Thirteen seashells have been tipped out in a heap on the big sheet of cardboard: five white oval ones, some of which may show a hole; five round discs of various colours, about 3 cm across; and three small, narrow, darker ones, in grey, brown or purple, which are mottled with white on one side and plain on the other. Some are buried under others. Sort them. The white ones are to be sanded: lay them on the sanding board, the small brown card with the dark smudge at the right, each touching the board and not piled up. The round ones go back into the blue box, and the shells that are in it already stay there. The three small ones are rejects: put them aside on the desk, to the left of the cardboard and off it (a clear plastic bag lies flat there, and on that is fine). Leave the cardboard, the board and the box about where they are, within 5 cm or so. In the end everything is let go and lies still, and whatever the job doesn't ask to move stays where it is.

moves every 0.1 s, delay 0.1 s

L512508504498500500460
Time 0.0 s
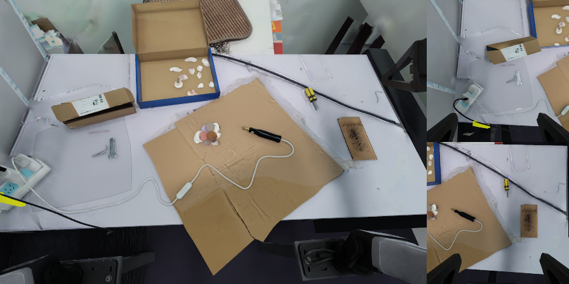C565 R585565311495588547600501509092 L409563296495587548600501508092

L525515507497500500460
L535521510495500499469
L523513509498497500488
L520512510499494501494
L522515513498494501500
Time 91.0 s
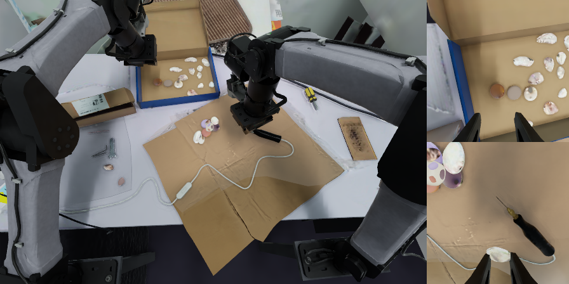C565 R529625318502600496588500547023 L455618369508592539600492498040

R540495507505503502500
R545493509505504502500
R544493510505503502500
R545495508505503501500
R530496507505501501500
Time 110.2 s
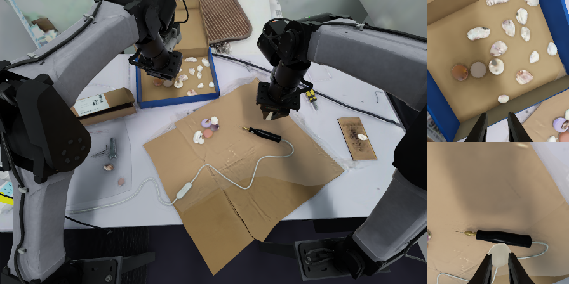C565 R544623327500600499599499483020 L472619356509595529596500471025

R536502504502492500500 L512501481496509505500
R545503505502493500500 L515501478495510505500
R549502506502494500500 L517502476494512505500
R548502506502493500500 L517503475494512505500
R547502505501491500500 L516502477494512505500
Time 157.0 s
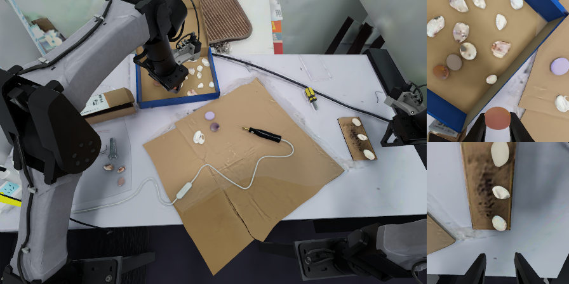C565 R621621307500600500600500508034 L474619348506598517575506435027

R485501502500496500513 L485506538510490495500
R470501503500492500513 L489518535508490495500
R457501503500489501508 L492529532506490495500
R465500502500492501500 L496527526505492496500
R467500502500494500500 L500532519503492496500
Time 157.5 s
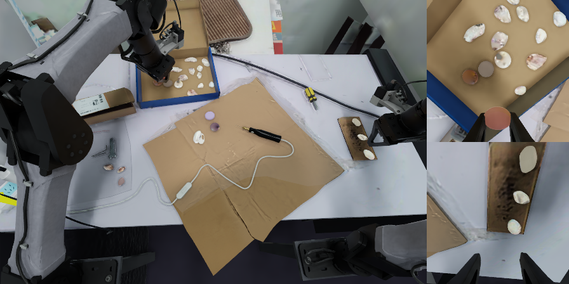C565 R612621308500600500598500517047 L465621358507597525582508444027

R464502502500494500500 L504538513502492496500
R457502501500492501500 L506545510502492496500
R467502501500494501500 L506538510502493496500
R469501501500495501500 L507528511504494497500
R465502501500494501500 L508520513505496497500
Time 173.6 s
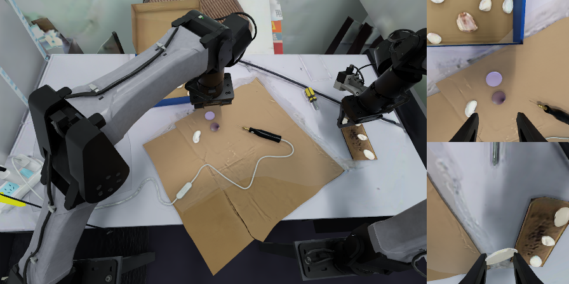C565 R599625323499600499597501523031 L503619332503598521599493515045

R534504510501507499500 L498521488496490506500
R525511509502506498500 L497517490497492506500
R516517507502505498500 L497515492498494505500
R514522508502505498500 L497516492498495505500
R515525505501505499500 L498517492498496505500
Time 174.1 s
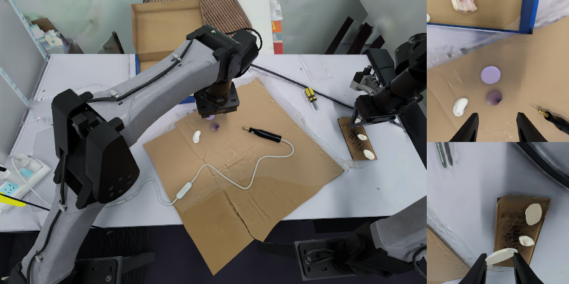C565 R609628325500600500599500514031 L506625330501598518597495525045

R514524504500506499500 L497518491498497506500
R512519504501505499500 L497518492498498506500
R508516504501504499500 L495519492498498506500
R506515503501503499500 L494520493498499506500
R505516502500503499500 L493521493498499506500
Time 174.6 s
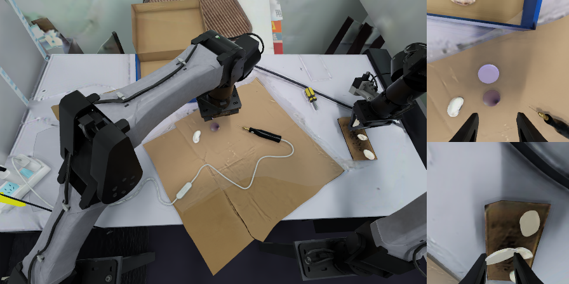C565 R612634326500600501599500511031 L507627329500598517596495528045

R505516501500503499500 L494520494499499505500
R505516501500503499500 L494520494499499505500
R505514502500503499500 L494516494499500505500
R505511502500503499500 L495510495500500505500
R505509502500503499500 L495508495500500505500
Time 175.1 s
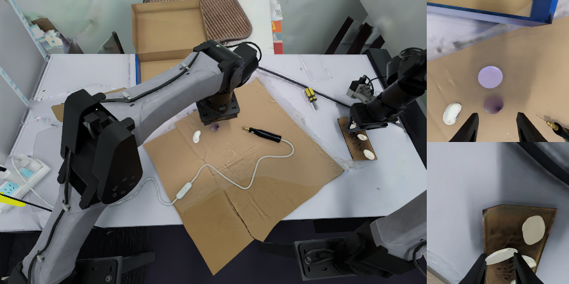C565 R612637326500600501599500511031 L506632329500599517596496528045

R505507501 L494508494499500505500
R505507500 L494508493499500505500
R505507500 L494508493499500505500
R504506499 L495507494499500505500
R503504499499502499514 L497503496500500503500
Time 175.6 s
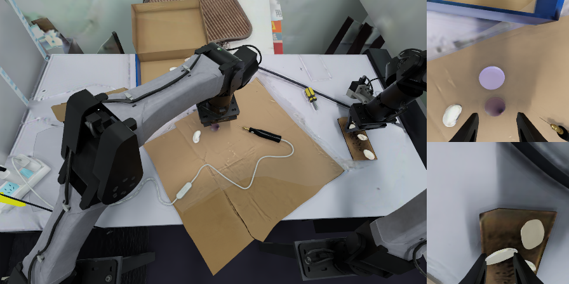C565 R612638326500600501600500510031 L506633328498599517596498528045

R503502500500501499510 L497501498
R502500500 L497501499
hold
L500497501
L500498501
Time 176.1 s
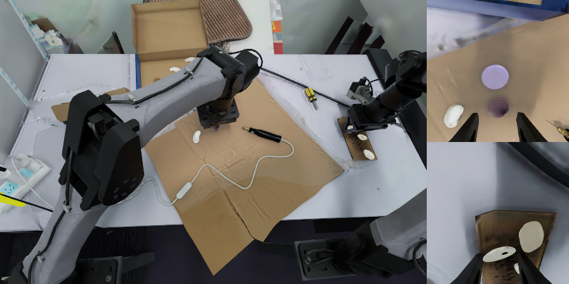C565 R613639326500600501600500508042 L505634327495599517596500528045

L500497501
L500498501
L500498501
L500498501
L500498501
L500498501
L500498500
L501498500
L501498500
L500498500
L500498500
L500498500
L501498500
hold
L501498500
L500498500
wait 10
R500488500 L501504498498500499500
R500476500 L501509496496500499500
R500465500 L501509496496500499500
R501454502 L502509496496500499500
R501448502 L501508496497500499500
R500447500 L501508497
R498461497 L501508497
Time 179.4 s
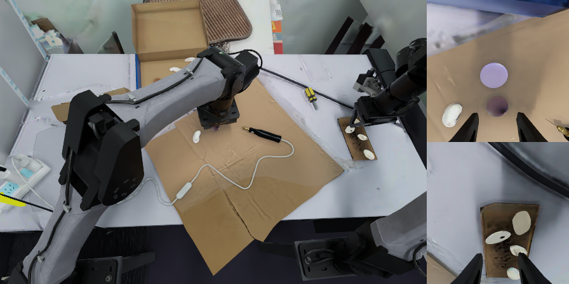C565 R613630327500600501600500508042 L506635327496599515596500528045

R498475495 L502505498
R497485494 L502510499
R498487497 L501514499
R499487499 L500518499
R500487500 L499520499
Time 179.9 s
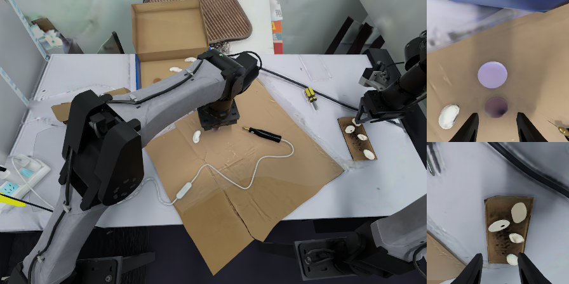C565 R613625326500600500600500508042 L506636326497599514596499528045

R500487501 L500515500
R500489502 L501511501
R500494501 L500509500499500501495
L500508499499500501495
L499508499499500501495
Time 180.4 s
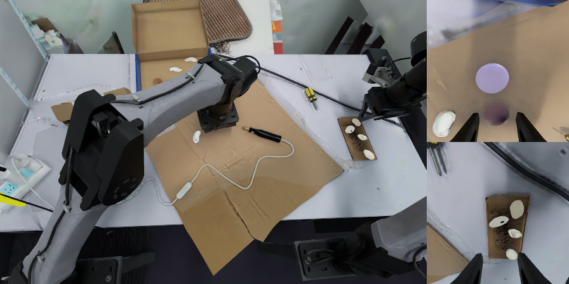C565 R613621326500600501600500508042 L506639326498599514596498528043

L499508499499500501495
L499508499499500501495
L499508499498500501495
L498508498498500501495
L499508499498500501495
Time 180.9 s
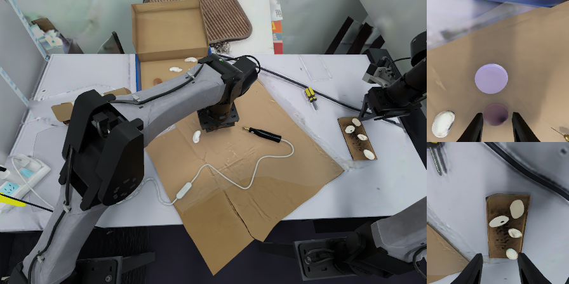C565 R613621326500600501600500508042 L506639326498599515596498528034

L499507499499500501495
L499505499499500501495
L499504500499500501495
L500504500500500501495
L500504500500500501495
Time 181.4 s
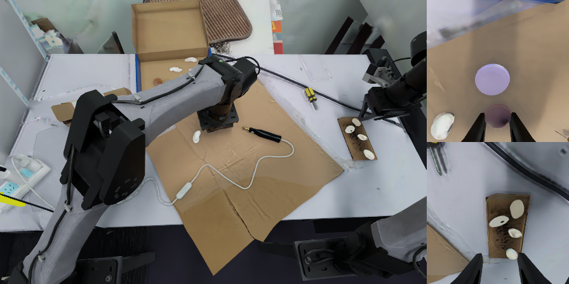C565 R613621326500600501600500508042 L506639326497599514596499528028

L499504500499500501495
L499498500499500501508
L500492500
L500478499500500500500
L499467499
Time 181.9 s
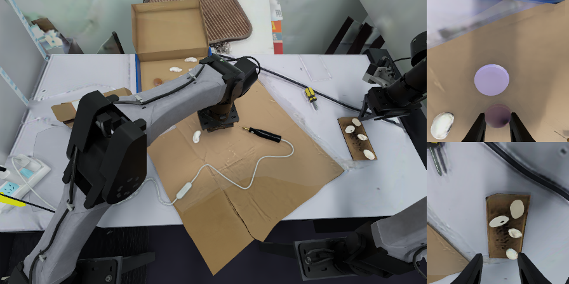C565 R613621326500600501600500508042 L506639326497599513596499528028

L498459498501500499500
L498465497
L495468495501500500500
L495467495
L497462497502500498500
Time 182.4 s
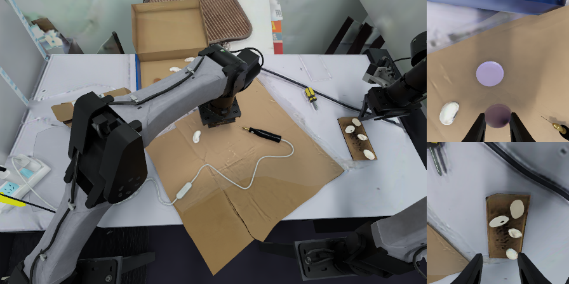C565 R613621326500600501600500508042 L507634327497599513596499528028

L498460499503500497500
L498463498503500498500
L497462498503500498500
L498460499504500497500
L498461498504500497500
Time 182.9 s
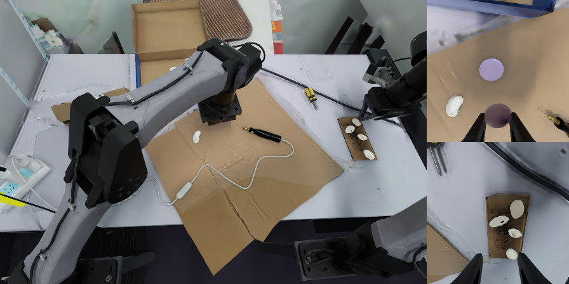C565 R613621326500600501600500508042 L507630327497599514596499528028

L498460498504500497500
L498461499504500497500
L499461499505500497500
L498464499504500497500
L498465499504500497500
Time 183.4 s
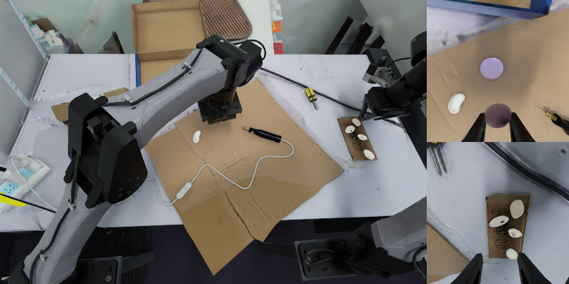C565 R613621326500600501600500508042 L507629327497599514596499528028

L498465499504500497500
L499465499504500497500
L499467500504500497500
L500471500504500497500
L499482500503500498500
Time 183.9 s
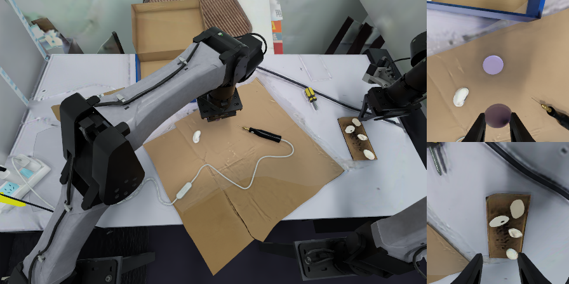C565 R613621326500600501600500508042 L506623326499599515596497528028

L499495500
L499505500
L499509500
L499509500
L499509500
L499509500
L499509500
L499508500
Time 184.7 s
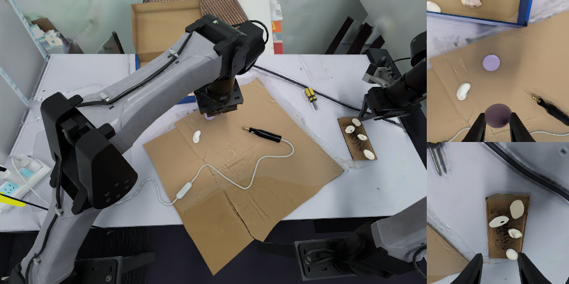C565 R613621326500600501600500508042 L506618326501598518596494528028

L500507500
L500506501
L500505501
L500505501
L501504501
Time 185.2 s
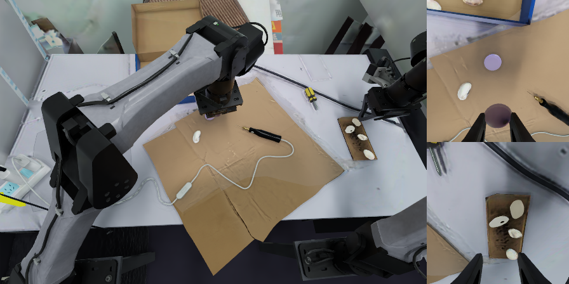C565 R613621326500600501600500508042 L506619326500599517596495528028

L501503502
L501502502
L501501502
hold
hold
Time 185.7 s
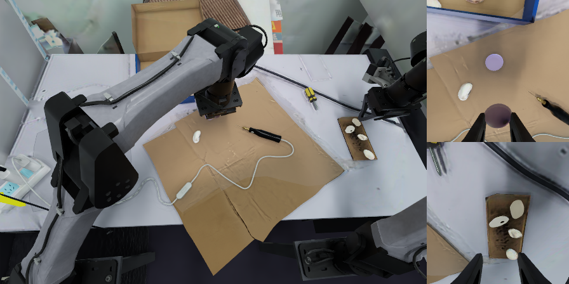C565 R613621326500600501600500508042 L506620326499599516596496528028

L501498501
L501498501
L501498501
L489497510501502499500
L476496518501504499500
L466496524501505500500
L460492527502507499500
